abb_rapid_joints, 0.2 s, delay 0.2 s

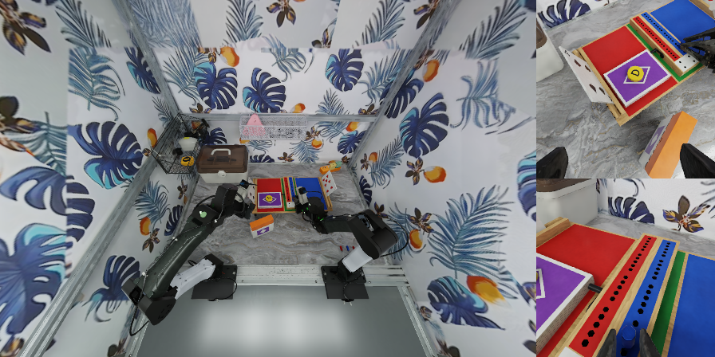R joints 29 94 29 45 1 0, 372 -101 112, 82 44 -35, 47 -88 0, 19. L joints -30 55 62 -49 0 0, 247 161 270, 63 -37 -68, -50 -86 0, 89. Camera -122 62 899, 63 0 -78, 0 -100 1
T_ROB_R: MoveAbsJ [28.8,93.9,28.9,45.1,0.8,0.1], vmax, fine, tool0;
T_ROB_R: g_MoveTo 19.5;
T_ROB_L: MoveAbsJ [-29.9,55.4,61.7,-49.1,0.5,0.2], vmax, fine, tool0;
T_ROB_L: g_MoveTo 89.4;

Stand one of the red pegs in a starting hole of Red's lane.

T_ROB_R: MoveAbsJ [28.8,91.1,28.0,40.2,0.8,0.1], vmax, fine, tool0;
T_ROB_R: g_MoveTo 19.2;
T_ROB_L: g_MoveTo 90.2;
